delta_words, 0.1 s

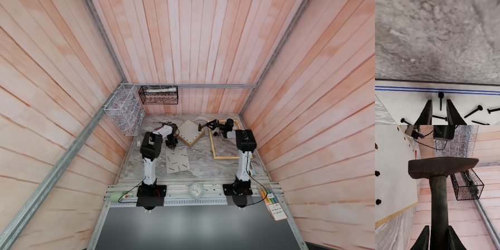R 194 736 610, -97 -1 23, 3 -100 8, 21. L -120 862 436, 6 98 -21, 95 0 30, 17. Camera 878, 1 77 63, 100 -1 0

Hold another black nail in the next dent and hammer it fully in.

R right 0 tipaway 0 close 21 L open 1
